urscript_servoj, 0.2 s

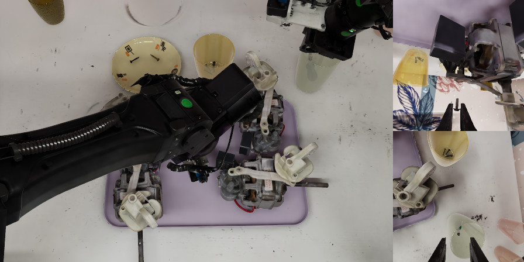R joints 10 108 101 -59 -12 -67, 440 -198 185, 34 26 -90, 93 -24 28, 26. L joints -53 109 83 -44 -41 115, 343 37 133, 67 21 -71, -33 94 -4, 8. Camera -2 1 728, 44 -1 -90, -1 -100 0
servoj([0.1746, 1.8908, 1.7669, -1.0339, -0.2039, -1.1637]) # right
rq_move(182) # right
servoj([-0.9254, 1.9023, 1.4452, -0.7675, -0.7129, 1.9995]) # left
rq_move(234) # left

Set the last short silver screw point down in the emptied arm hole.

servoj([-0.9263, 1.9299, 1.4234, -0.7452, -0.7145, 1.9859]) # left
rq_move(246) # left
